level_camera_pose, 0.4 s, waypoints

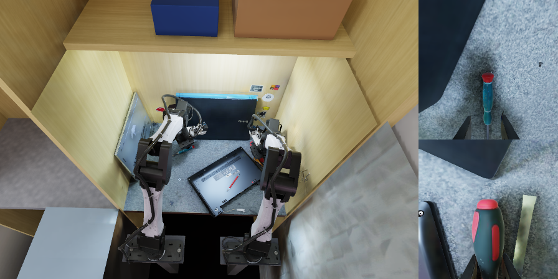R 248 956 572, -6 94 34, 92 -8 37, 25. L -88 916 590, 12 98 14, 46 7 -89, 29. Camera 973, 2 83 56, 100 -2 0
R562739393494594534592492537025 L478729398512598514546507411029

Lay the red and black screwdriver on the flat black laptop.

R562731393491594533589493544000 L478729398512598514546507411030
